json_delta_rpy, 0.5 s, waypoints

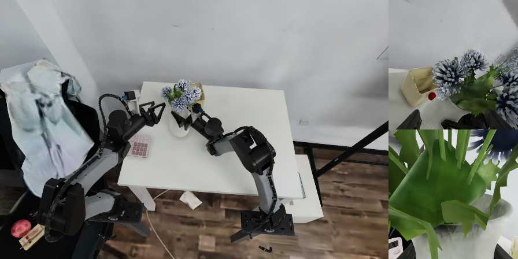R 408 88 189, 52 82 23, 84 -54 0, 69. L 360 164 268, 82 -57 -4, -46 -70 54, 72. Camera -161 -5 965, 52 2 -86, 7 -100 2

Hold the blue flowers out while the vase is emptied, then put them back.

{"right": {"position": {"x": -1.8, "y": -1.4, "z": 1.1}, "rotation": {"roll": 0.5, "pitch": 0.0, "yaw": 0.0}, "grip": 0.31}, "left": {"position": {"x": 61.7, "y": -33.3, "z": 4.5}, "rotation": {"roll": -0.3, "pitch": -1.1, "yaw": 1.6}, "grip": 0.78}}
